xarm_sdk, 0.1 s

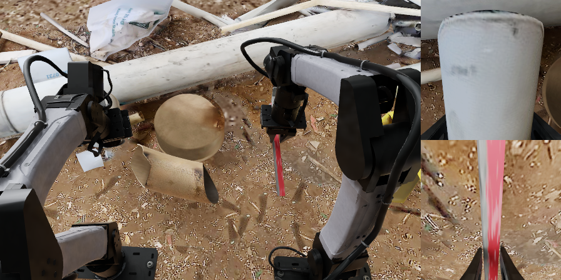R 312 -140 50, -4 -1 -100, 1 -100 1, 18. L 273 275 98, 45 16 -88, 31 -95 -2, 82. Camera -125 2 699, 54 3 -84, 6 -100 0
right.set_servo_cartesian([311.7, -139.6, 50.2, 179.3, 2.1, 0.6])
right.set_gripper_position(169)
left.set_servo_cartesian([273.2, 274.7, 98.2, -178.8, -28.7, 17.5])
left.set_gripper_position(756)

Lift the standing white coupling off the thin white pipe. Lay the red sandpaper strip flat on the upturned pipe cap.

right.set_servo_cartesian([313.6, -139.5, 89.9, 179.8, 0.0, 0.6])
right.set_gripper_position(103)
left.set_servo_cartesian([282.5, 275.2, 127.7, -180.1, -31.7, 17.7])
left.set_gripper_position(691)
